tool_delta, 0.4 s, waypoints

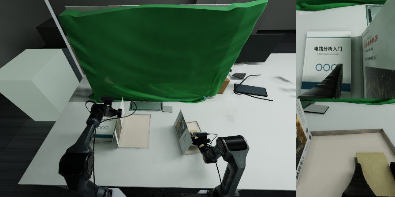R 329 880 434, -4 49 87, 100 -1 5, 49. L -242 696 500, 2 86 50, 100 0 -4, 90. Camera 906, -1 74 67, 100 1 0

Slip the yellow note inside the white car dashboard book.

R491497501501500500519 L500500500500500500499
